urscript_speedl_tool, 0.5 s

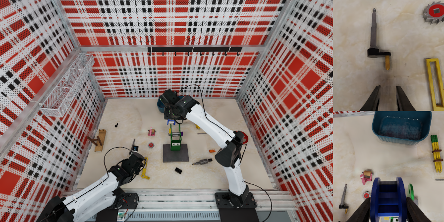R 29 648 512, -14 83 53, 99 13 6, 47. L -200 856 317, -12 78 61, 97 22 -10, 22. Camera 895, 0 77 64, 100 0 0

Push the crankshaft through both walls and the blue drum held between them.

speedl(in_tool([0.001, 0.002, -0.001, 0.00, 0.00, -0.01]), a=5) # right
rq_move(160) # right
speedl(in_tool([-0.003, 0.000, 0.001, 0.01, -0.01, 0.01]), a=5) # left
rq_move(194) # left
